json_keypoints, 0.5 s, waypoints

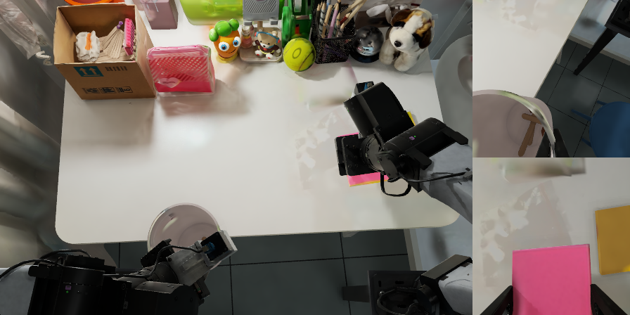R 248 -192 82, 32 3 -95, 14 -99 2, 70. L 42 79 151, 33 -52 -79, -86 -52 -1, 4. Camera -2 -1 851, 30 5 -95, 1 -100 -5
{"right": {"points": [210.7, -195.0, 195.5, 242.0, -146.8, 80.9, 255.0, -236.2, 82.5]}, "left": {"points": [2.6, 141.8, 245.3, 31.6, 73.0, 150.5, 52.4, 85.6, 150.8]}}

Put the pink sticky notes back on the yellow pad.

{"right": {"points": [237.5, -250.2, 178.2, 273.6, -199.0, 67.4, 293.0, -281.6, 68.0]}, "left": {"points": [77.9, 152.5, 242.5, 105.6, 85.3, 146.4, 123.2, 94.8, 146.9]}}
